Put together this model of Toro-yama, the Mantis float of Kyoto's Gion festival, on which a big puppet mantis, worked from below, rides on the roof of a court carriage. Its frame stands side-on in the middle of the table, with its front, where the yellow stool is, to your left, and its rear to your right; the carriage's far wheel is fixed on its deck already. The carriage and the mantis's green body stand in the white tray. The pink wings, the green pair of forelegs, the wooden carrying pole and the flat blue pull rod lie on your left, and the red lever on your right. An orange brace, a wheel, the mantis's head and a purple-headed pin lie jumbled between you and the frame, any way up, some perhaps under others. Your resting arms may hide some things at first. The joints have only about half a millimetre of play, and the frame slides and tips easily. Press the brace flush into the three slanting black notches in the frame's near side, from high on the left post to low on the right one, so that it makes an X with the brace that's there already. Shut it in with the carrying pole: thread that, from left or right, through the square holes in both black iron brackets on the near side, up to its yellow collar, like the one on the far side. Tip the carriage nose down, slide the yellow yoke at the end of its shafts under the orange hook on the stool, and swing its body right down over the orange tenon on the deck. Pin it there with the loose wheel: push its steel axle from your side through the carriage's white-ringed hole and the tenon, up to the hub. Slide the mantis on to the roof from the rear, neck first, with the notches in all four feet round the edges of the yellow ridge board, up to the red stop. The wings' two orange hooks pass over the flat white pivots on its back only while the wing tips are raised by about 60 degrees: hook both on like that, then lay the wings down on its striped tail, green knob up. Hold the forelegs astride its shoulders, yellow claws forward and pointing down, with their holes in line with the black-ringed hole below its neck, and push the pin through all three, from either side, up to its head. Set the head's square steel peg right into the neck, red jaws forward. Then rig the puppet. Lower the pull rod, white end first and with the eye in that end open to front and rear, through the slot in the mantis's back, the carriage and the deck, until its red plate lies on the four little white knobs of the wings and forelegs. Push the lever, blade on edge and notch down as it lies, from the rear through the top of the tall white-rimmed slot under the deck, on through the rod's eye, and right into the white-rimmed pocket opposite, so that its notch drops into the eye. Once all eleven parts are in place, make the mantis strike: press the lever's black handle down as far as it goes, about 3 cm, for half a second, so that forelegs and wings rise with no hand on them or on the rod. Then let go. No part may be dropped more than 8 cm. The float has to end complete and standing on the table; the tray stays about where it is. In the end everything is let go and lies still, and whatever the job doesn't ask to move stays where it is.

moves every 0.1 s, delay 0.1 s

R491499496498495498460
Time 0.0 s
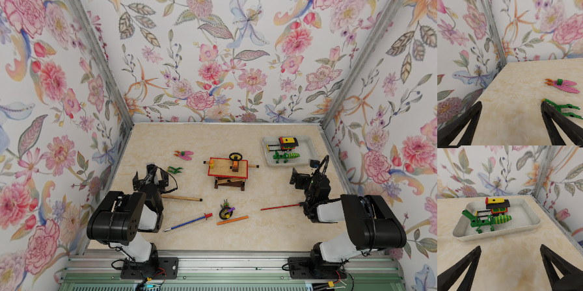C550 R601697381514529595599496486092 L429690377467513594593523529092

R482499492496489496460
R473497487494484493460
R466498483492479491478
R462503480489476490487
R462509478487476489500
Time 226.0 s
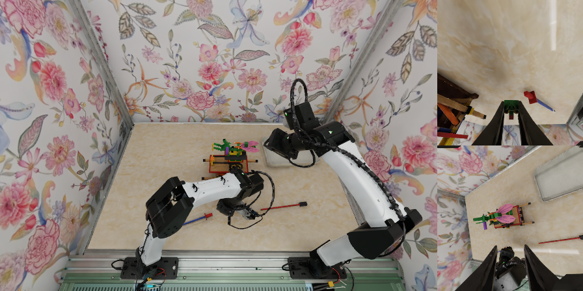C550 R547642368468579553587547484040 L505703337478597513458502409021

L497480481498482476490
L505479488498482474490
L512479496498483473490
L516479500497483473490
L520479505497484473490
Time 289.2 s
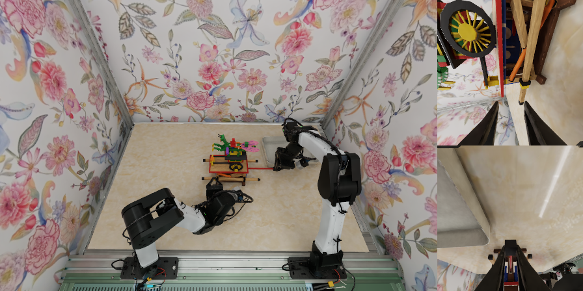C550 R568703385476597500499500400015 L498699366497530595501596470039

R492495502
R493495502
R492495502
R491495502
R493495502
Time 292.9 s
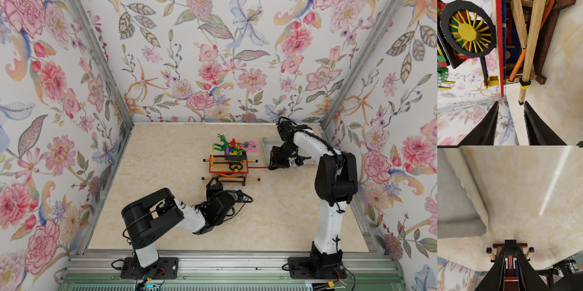C550 R562702385474597500500500400015 L498699366497530595501596470039

R492501500
R495500500
R496501500
R495501500
R493501501
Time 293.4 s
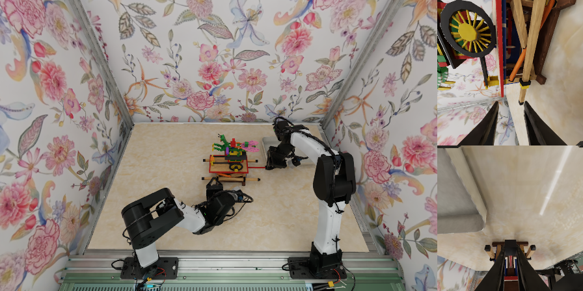C550 R559702385474596501500501400015 L498699366497530595501596470039

R492500501
R493500500
R494501500
R494501500
R493501501
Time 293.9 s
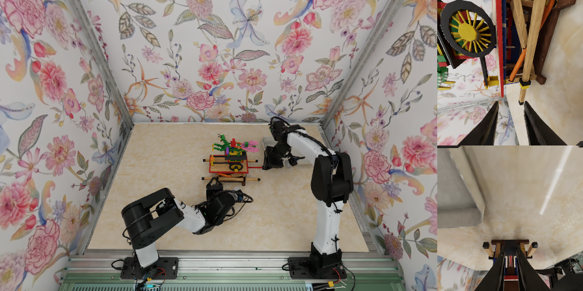C550 R555702386474596501500501400015 L498699366497530595501596470039

R493501500
R493501500
R495500500
R495501500
R496501500
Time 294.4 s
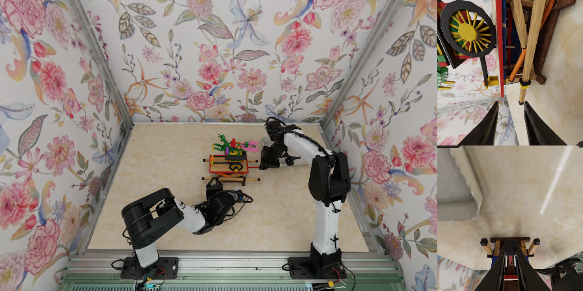C550 R551702386474596501500501400015 L498699366497530595501596470039

R496501500
R496501501
R498501501
hold
R503501500
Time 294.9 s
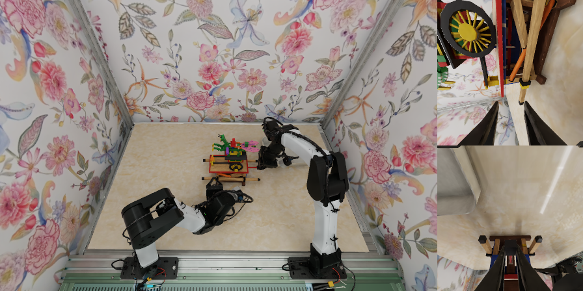C550 R549702386474596501501501400015 L498699366497530595501596470039

R503501500
R503501500
R503500500
R502500500
R502500500
R502500500
R502500500
R502500500
R502500500
hold
hold
R500501500
R498501500
R498501500
R498501500
R498501500
R498500500
R498500500
R498500500
R498500500
R498500500
R498500500
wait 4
R498500501
R497500500
R498500500
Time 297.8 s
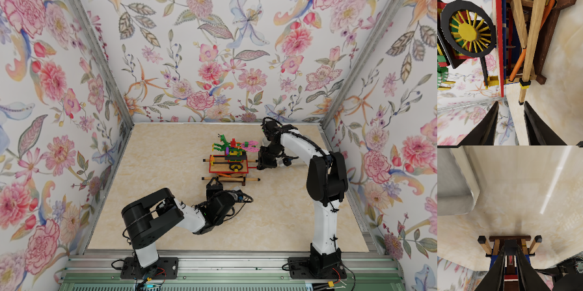C550 R549702386474597501500501400015 L498699366497530595501596470039

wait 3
R498500500
R497500500
R495500500
R494500500
R495500500
R497500500
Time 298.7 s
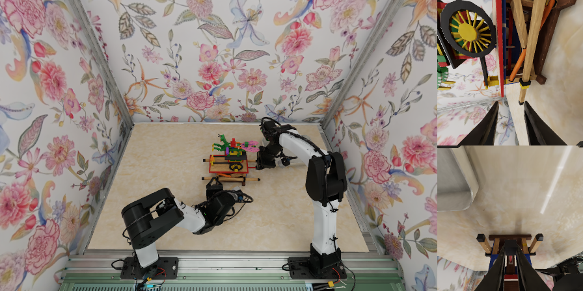C550 R547702386474597501500501400015 L498699366497530595501596470039

hold
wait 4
R500500500500500500514
R500500500500500500512
R500500500500500500510
hold
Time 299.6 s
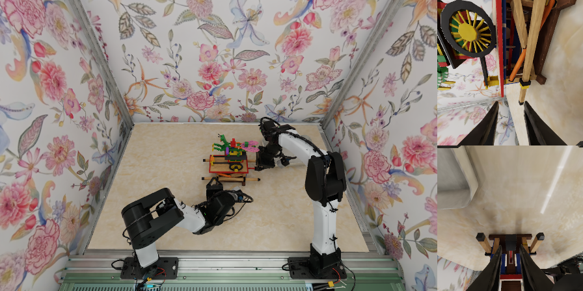C550 R547702386474597501500501400026 L498699366497530595501596470039

R500495500
R500490500
R500490499
R501494497
R502499495
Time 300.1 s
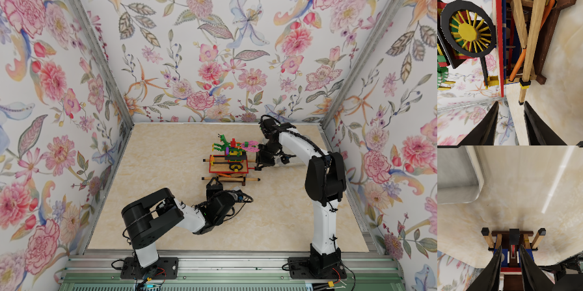C550 R546700387474597503500503400026 L498699366497530595501596470039

R502500495
R501499496
R501499497
R501499498
hold
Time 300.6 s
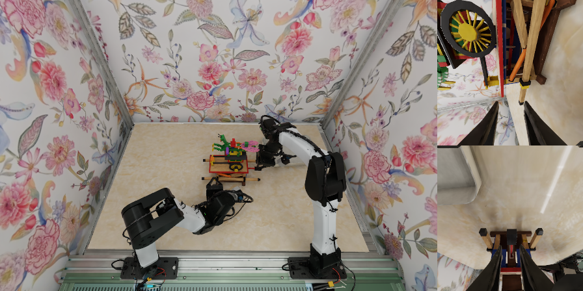C550 R547700386474597501500501400026 L498699366497530595501596470039

hold
hold
hold
R500499499500500500481
R499499499500500500481
R499499499500500500491
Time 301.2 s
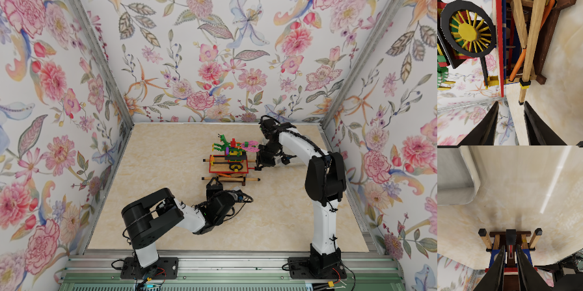C550 R547700386475597501500501400010 L498699366497530595501596470039

hold
R499505499
R499511499
R498517500
R498519502
R497514504
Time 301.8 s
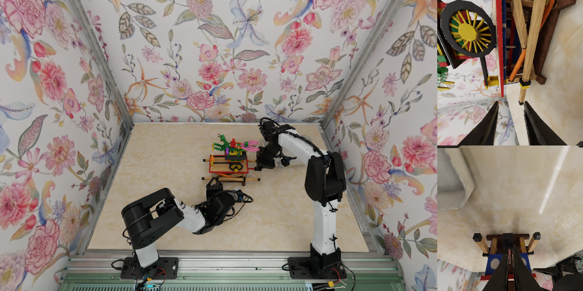C550 R547702384475597499500499400004 L498699366497530595501596470039

R497515505
R497515505
R497516504
R497515503
R497516503
